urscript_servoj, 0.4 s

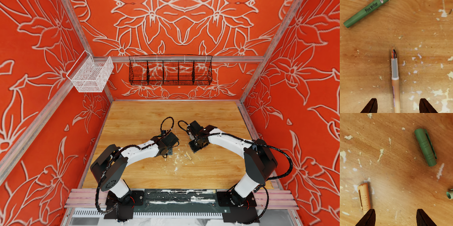R joints 38 97 66 -49 3 8, 272 -104 63, 17 7 -98, 49 -87 2, 50. L joints -47 92 53 -33 -17 -46, 263 92 52, 43 -3 -90, 1 -100 4, 50. Camera -127 53 880, 64 1 -76, 1 -100 -1
servoj([0.6582, 1.6941, 1.1588, -0.8530, 0.0560, 0.1443]) # right
rq_move(118) # right
servoj([-0.8267, 1.6060, 0.9330, -0.5730, -0.2938, -0.7944]) # left
rq_move(117) # left

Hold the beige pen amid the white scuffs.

servoj([0.6990, 1.7668, 1.2637, -1.0695, 0.0090, 0.1652]) # right
rq_move(126) # right
servoj([-0.8635, 1.6578, 1.0118, -0.7252, -0.2731, -0.9071]) # left
rq_move(124) # left
